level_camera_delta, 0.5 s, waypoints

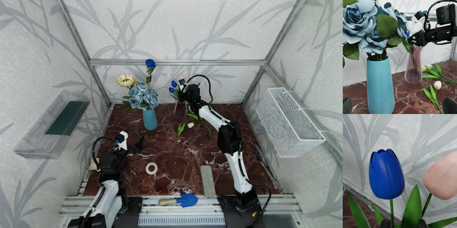R 62 639 749, -42 24 88, 87 -19 46, 26. L -191 641 392, 45 -10 89, 89 0 -45, 95. Camera 882, 0 77 64, 100 0 0

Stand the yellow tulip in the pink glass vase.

R548499442488504499501 L500500500500500500500
